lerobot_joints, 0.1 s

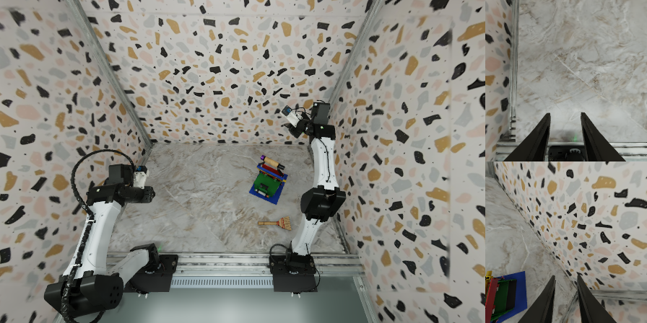R joints -7 111 128 -47 -30 -54, 529 -288 382, 81 39 -43, 59 -58 56, 31. L joints 11 58 60 -64 6 9, 233 334 198, 48 0 -87, 1 -100 1, 43. Camera -133 -52 872, 64 -3 -76, 0 -100 4
{"right_j1.pos": -7.5, "right_j2.pos": 111.4, "right_j3.pos": 128.3, "right_j4.pos": -47.0, "right_j5.pos": -30.2, "right_j6.pos": -54.3, "right_grip.pos": 33, "left_j1.pos": 10.6, "left_j2.pos": 57.7, "left_j3.pos": 60.2, "left_j4.pos": -64.2, "left_j5.pos": 5.5, "left_j6.pos": 9.4, "left_grip.pos": 47}

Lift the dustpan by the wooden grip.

{"done": true}
